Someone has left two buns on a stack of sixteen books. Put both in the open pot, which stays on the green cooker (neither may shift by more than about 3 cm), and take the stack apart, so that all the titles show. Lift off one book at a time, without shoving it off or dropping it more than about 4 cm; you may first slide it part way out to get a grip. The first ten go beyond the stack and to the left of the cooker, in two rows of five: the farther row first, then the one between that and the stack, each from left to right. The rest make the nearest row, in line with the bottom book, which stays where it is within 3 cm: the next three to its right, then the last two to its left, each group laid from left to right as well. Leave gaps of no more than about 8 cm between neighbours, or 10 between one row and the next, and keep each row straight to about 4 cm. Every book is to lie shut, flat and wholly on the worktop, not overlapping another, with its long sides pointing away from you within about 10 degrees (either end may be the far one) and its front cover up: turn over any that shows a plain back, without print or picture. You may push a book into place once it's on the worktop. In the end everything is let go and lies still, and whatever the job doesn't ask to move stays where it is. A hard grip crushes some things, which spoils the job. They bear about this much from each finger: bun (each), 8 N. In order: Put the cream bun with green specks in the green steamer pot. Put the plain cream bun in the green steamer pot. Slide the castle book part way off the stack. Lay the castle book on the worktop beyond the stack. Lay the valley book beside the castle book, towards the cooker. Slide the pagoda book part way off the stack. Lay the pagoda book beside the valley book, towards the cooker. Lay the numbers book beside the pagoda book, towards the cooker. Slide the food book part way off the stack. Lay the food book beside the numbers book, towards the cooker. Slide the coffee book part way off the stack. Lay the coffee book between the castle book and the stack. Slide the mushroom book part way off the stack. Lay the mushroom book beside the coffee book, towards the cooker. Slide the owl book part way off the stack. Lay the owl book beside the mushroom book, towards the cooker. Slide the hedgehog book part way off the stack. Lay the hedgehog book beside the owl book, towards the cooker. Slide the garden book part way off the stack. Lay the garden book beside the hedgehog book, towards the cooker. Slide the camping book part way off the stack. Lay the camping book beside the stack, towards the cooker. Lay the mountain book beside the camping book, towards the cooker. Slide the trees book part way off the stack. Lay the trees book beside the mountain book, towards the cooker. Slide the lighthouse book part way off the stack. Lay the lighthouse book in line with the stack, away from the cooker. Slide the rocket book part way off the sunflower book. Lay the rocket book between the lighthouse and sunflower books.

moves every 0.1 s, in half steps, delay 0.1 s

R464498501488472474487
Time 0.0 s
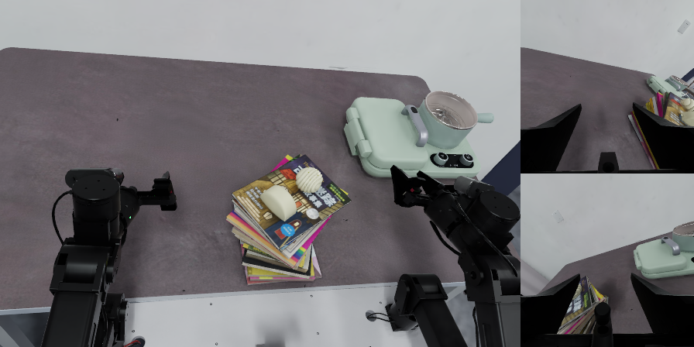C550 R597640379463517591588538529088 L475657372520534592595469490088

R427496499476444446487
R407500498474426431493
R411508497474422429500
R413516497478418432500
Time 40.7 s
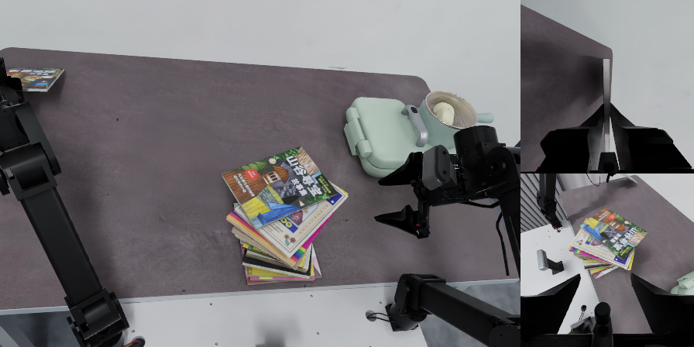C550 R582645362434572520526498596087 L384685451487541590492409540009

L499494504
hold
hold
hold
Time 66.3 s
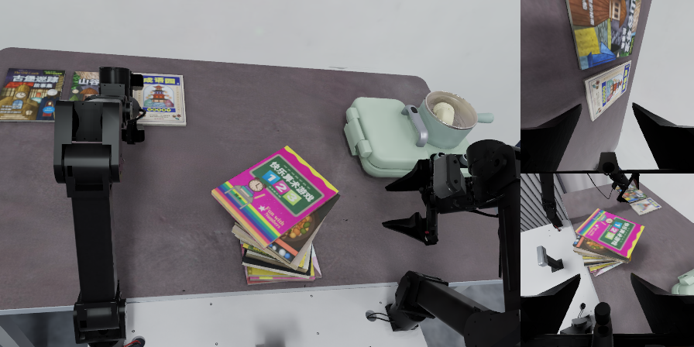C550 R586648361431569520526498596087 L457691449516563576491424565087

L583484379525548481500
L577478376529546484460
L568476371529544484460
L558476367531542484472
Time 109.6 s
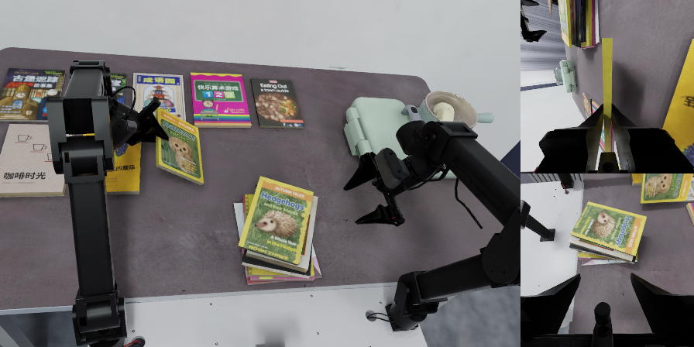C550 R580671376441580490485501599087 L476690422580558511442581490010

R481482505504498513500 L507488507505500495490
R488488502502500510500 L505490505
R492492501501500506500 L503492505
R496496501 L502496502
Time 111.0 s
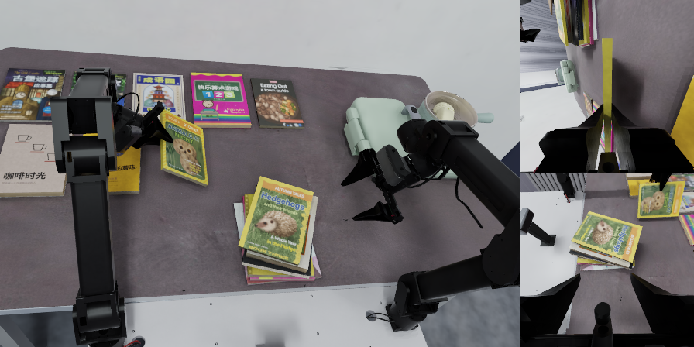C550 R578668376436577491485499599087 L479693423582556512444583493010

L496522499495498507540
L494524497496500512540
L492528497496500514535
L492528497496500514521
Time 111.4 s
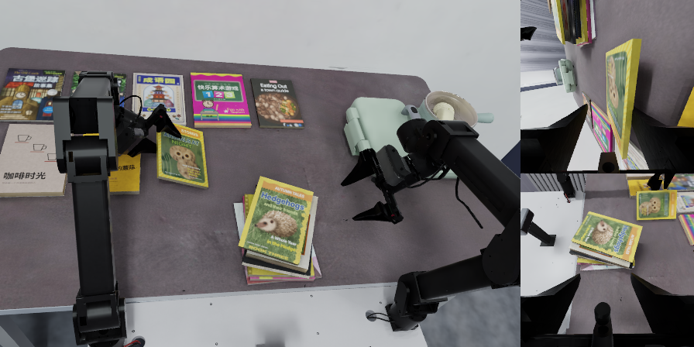C550 R578668377436577491485499599087 L480695424581557513443582492074

R487514492502510512500 L475522494494500511507
R472528484502522525500 L457518492495500509500
R464534483502528531500 L445518490497498508500
R461532488501532533500 L443518488497500508500
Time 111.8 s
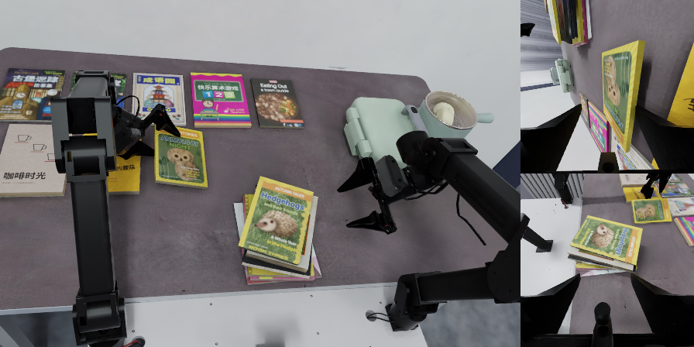C550 R575672373429570497492496600087 L476696423580559513442581491087

R461530488501532535500 L455502489497502508500
R463528490501532535500 L462488486495502507500
R463526492501532535500 L502494484530518513500
R462526494501534535500 L539508480568534518500
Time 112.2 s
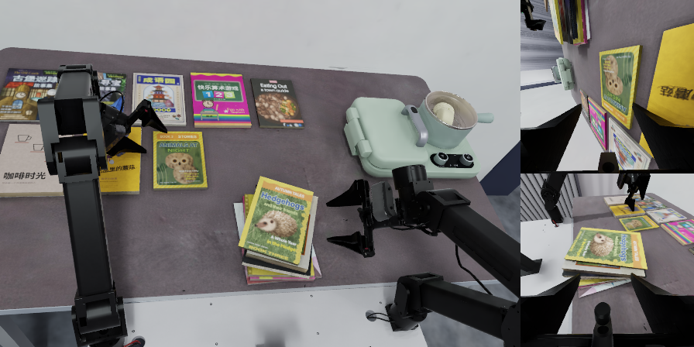C550 R568680368417554511511496599087 L470693422580559514441581495087

R477510503501524522500 L563510481596546520500
R494496515501516510500 L565508483604546520500
R496502516502508502500 L556508478607544518460
R492518511502506498500 L555504472607542518460
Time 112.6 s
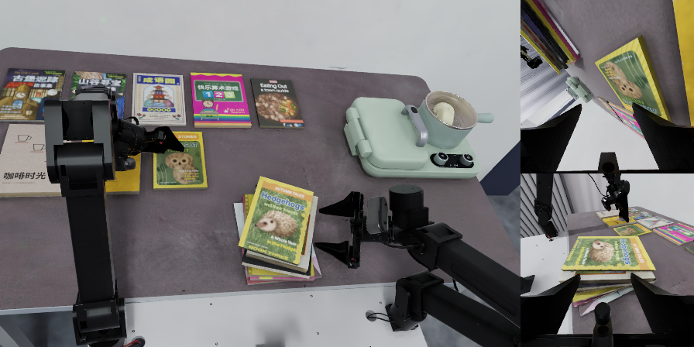C550 R564682367412543520521498598087 L481693418581555523441568544087

R486514514502506498500 L554502466608540520471
R483504518504506501500 L554498462610538520490
R475500521504506501500 L549494455612536523500
R467500519502506500500 L548492450614534523500
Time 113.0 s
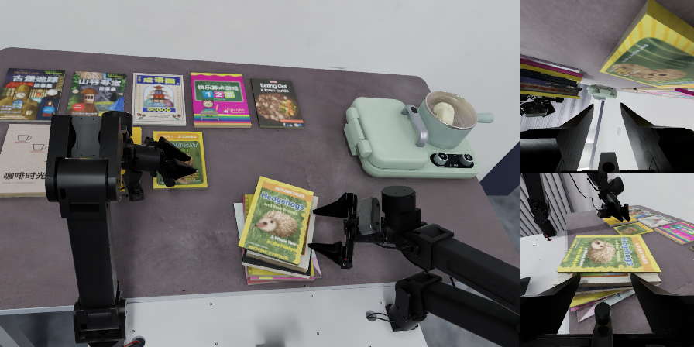C550 R561684368412544519521499598087 L495691408586539533460511591046

R471498520504506501500 L544488446614532521500
R475498519502506500500 L543486442616530521500
R479498517502508498500 L542484435618528522500
R481498517502508498500 L543482432618526522500
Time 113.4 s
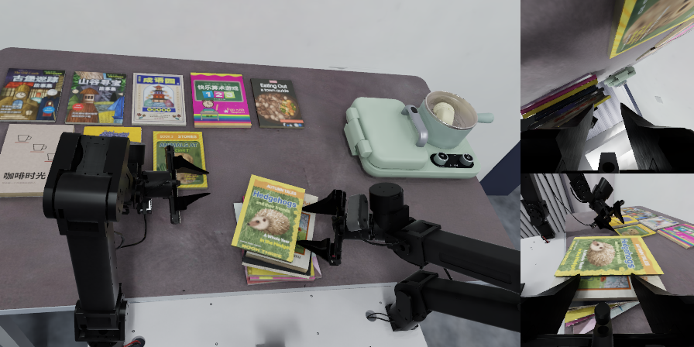C550 R555684369412543519520499598087 L504689395590526534480455587046

R494500515502508500500 L539480427618522520500
R506502511502506500500 L538480423621520518500
R513508508502506500500 L530484436605516514500
R514512504 L524486449589510511500
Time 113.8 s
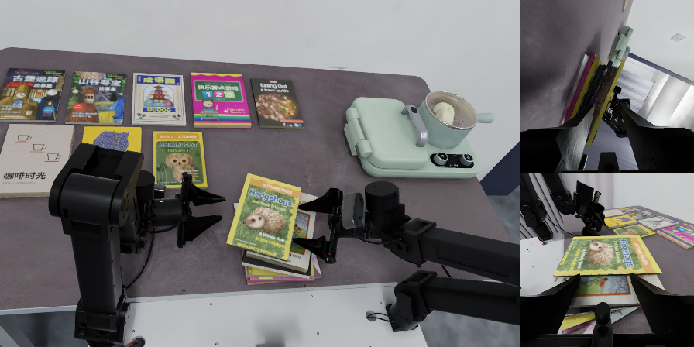C550 R554685370412544520522499598087 L514686376596512527502406534046

R510508503 L511488479555502508500
R507506505 L500490502530494504500
R505506505 L494496513514490502500
R505506505 L494498513510490501500
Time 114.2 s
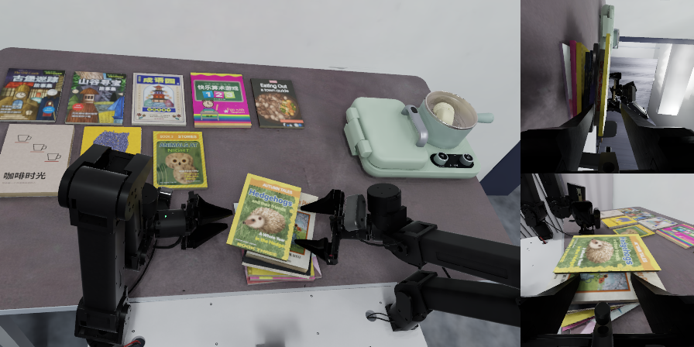C550 R555685370412542520521498598087 L517684369597507523506400507046

R505506507 L494498513508490501500
R505506507 L494498513506490503500
R503506505 L496500512506492503500
R503504505 L497502506
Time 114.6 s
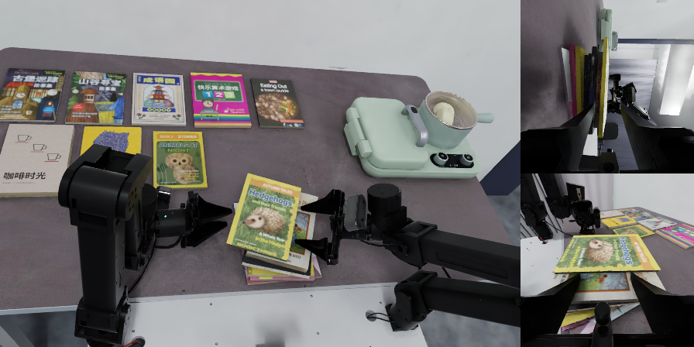C550 R555685370412542520522498598087 L517684370596507525507400504046

R503504505
R503504505
R503504505
R504504503
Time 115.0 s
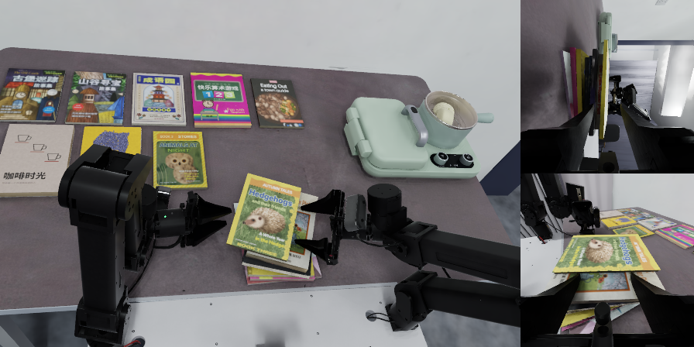C550 R555685370412542521522498598087 L517684371596508527507400503046

R502504502
R502504502
hold
hold
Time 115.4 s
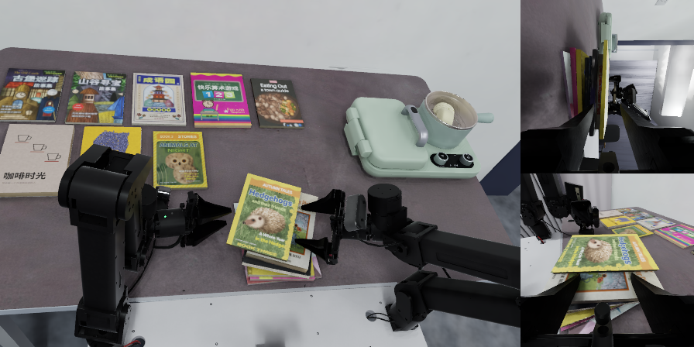C550 R555685370412542521523498597087 L517684371596508527507400503046

L521500505
L545500511
L556498514498498498500
L556498516
L534494513498496498460
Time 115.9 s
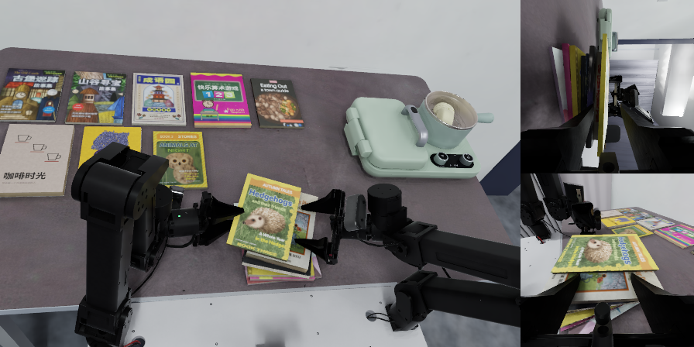C550 R555685370412542522523497597087 L525685372596508527507400503046

L511492508498496500460
L500492502498498500469
L500490500500500500488
R509488497 L486466498500500500492
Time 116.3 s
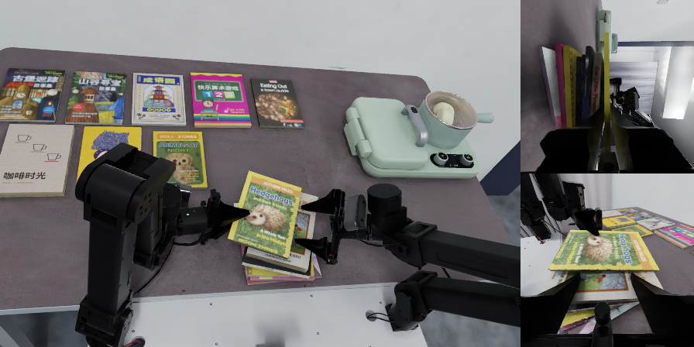C550 R555685371412542522523497597087 L527684373595508529508400503009

R519476495 L472440496500502498492
R531468498500486488500 L477452547503490507492
R536458501501470478500 L487482599502478514492
R539450498504458476500 L490498636503466523492
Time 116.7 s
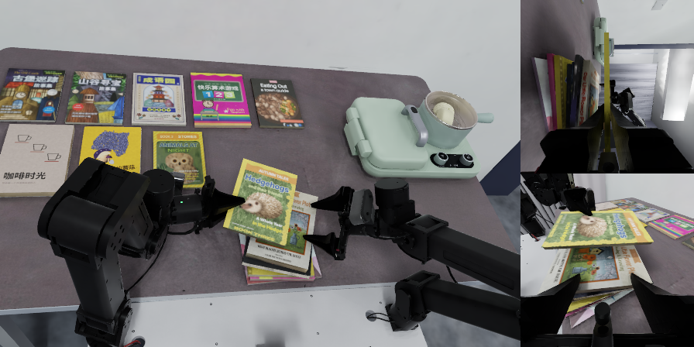C550 R560685373416549524528499596087 L523676376595509531508400503009

R540454492504454476500 L489498642504464527492
R539454494503454478500 L486492637504464527492
R537450497503454480500 L482486637504464527492
R538450502503456480500 L480488622504470527492
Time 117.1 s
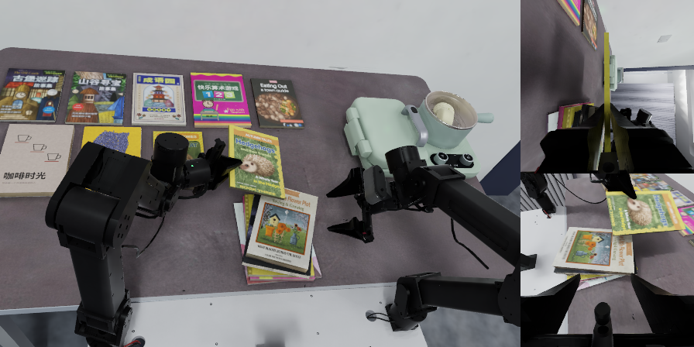C550 R571677376428569504505499600087 L520676405580525554525404507009

R540452504503460478500 L482492607504476527492
R520466501505472491500 L487516575502490531492
R499478496505484505500 L490534553501498535492
R486484498506492511500 L499546522498510530492
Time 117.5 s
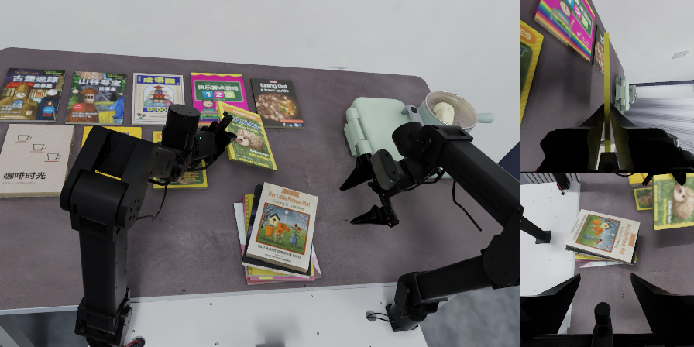C550 R578673377441580491487502599087 L517679423566540564543410512009

R483482504506496513500 L504544503498516526492
R483482506506496513500 L508520499500514514492
R483482506506496513500 L510496503504508503492
R485484504506496511500 L511482508507504497492
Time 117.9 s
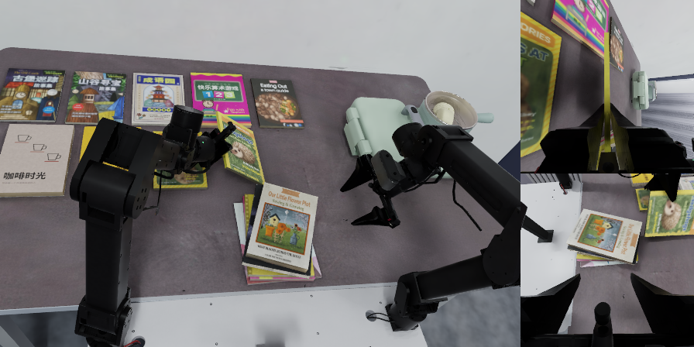C550 R578672376440579490486501599087 L516688423562553558557419513009

R490490502505498507500 L511480508507504497492
R494494501 L511480508507504497492
R496496501 L511480508507504495492
L507484505507502497492
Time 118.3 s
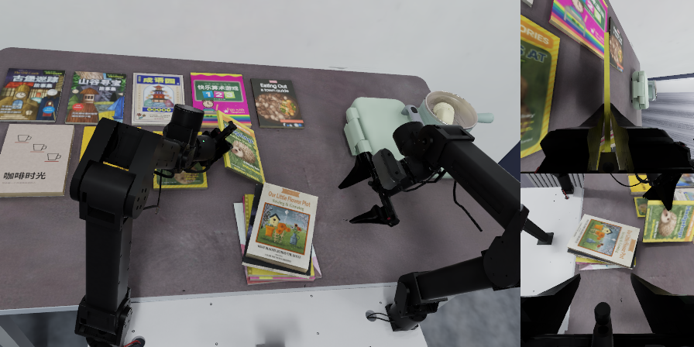C550 R577671376437578492485499599087 L516688423562553558557419513009

L505490505
L504494503
L500496502
hold
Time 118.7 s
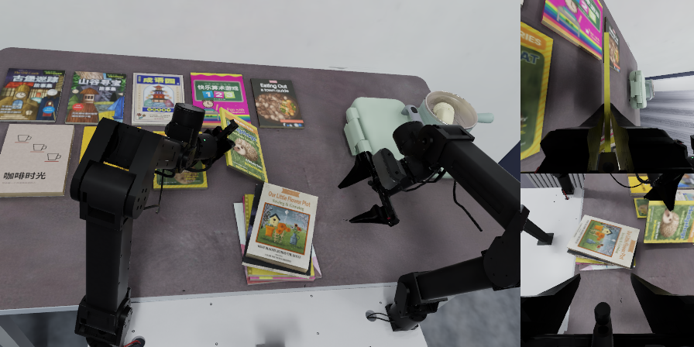C550 R577671376437577492485498599087 L517686424564550558556418510009

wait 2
R491516491500510514500 L502514502
R483532481500518526500 L506528503
R479538481499524532500 L510540499
R476536486501526533500 L511546496
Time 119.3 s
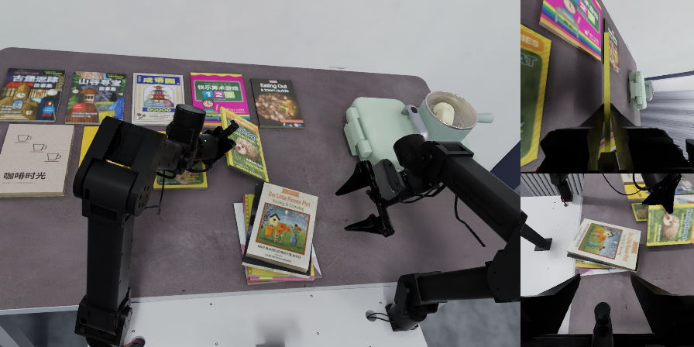C550 R575674374431572495489497599087 L518687425564549559556417508009

R476534486501528535500 L507536497497500506540
R478534487501528535500 L502526498496500514540
R477532489501528535500 L498526498495500519540
R477530489501528535500 L497532495493500521540
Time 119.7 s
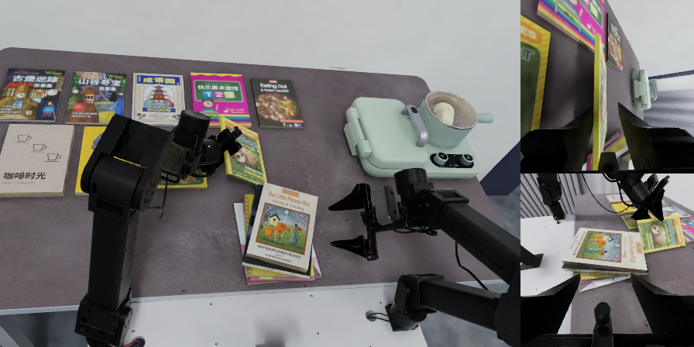C550 R571683368416554509508496600087 L520692425562551559559419508044

R484514498501520522500 L495536493493500521536
R493498507501510510500 L495536493493500523522
R494504511 L477530491493498517507
R491518507 L461524488494498511500
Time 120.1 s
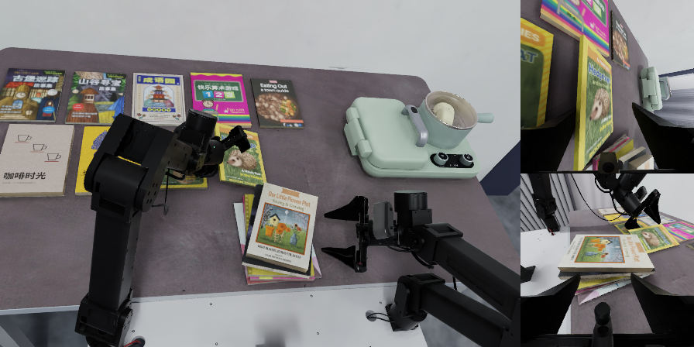C550 R569686367411543517518498598087 L520694425557558558567426509086

R485516508 L451520487493498505500
R482506511 L454518485493500503500
R473502516502506498500 L462500482493502503500
R467502517500506498500 L466488483493502505500
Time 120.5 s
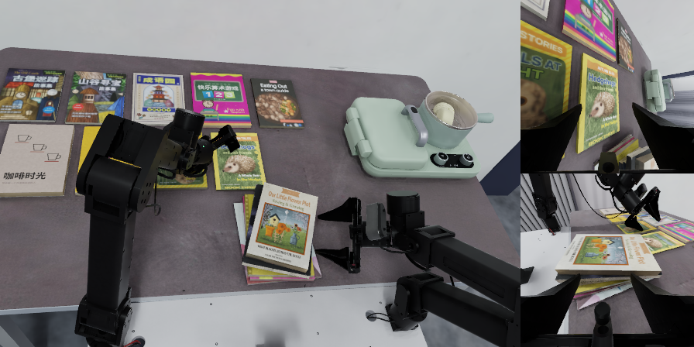C550 R565688367411543516516498599087 L513694425555559559568427510087

R471502518500506498500 L486492429486518488500
R478504515500506498500 L504502377478536470500
R482504513500506498500 L516508349473546462461
R482504513500508498500 L517504345474546460461
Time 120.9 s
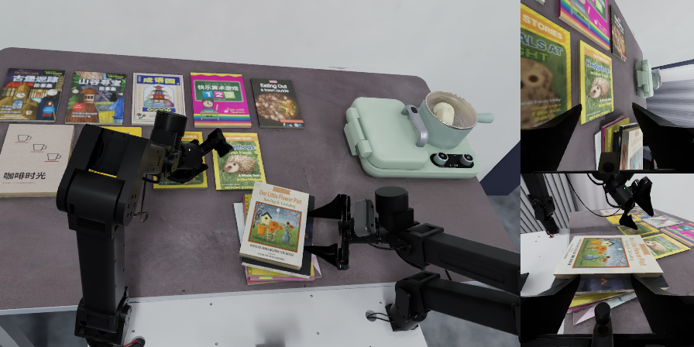C550 R559688368411542515516498599087 L511689412569554548559420505080

R482504515500508498500 L521504345476546456474
R482504515500506498500 L525508346476548454493
R482504515503506496500 L523510370482542461500
R482504515503508496500 L518510393485536467500
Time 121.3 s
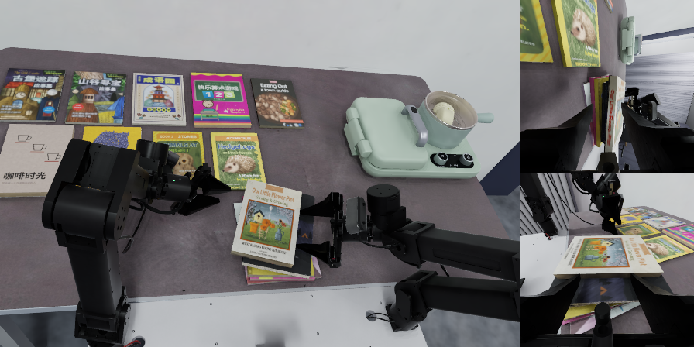C550 R555688369411542515516499599087 L515689385592535518535406502049

R482504515502508498500 L509510439490520482500
R482504515500508498500 L503510468493508493500
R494508511500506498500 L500508486494502499500
R509514509500506498500 L500510486492502499500
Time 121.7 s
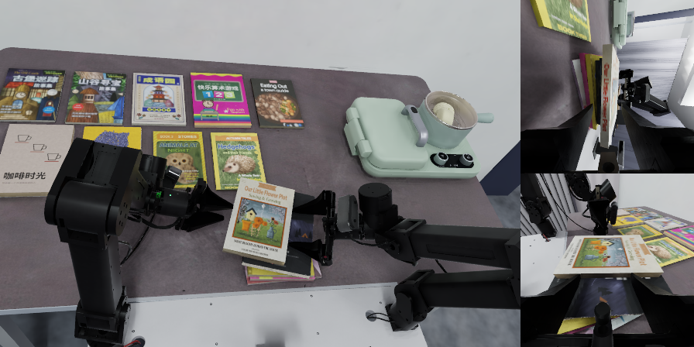C550 R551688369411542515516498599087 L517689376597525507525403500049

R515518508502506498500 L500510486492502499500
R513516506 L500510486492502499500
R509508505 L499508490494500501500
R507508505 L499504494
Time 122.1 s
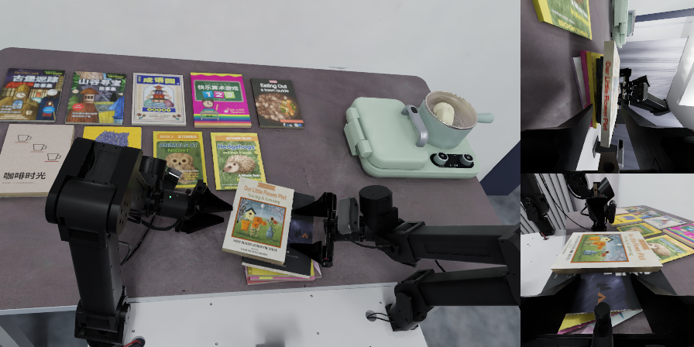C550 R552690370411542516517498599087 L517689375597524506524403502049

R505508505501506496500 L499502496
R505508505501506496500
R505508505499506496500
R505508505
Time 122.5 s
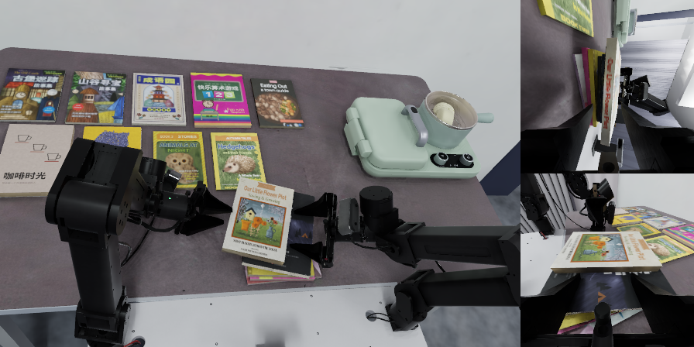C550 R553690370411542516517497599087 L517690374597525506525403503049

R505506505
R505506505
R503506505
R503506505
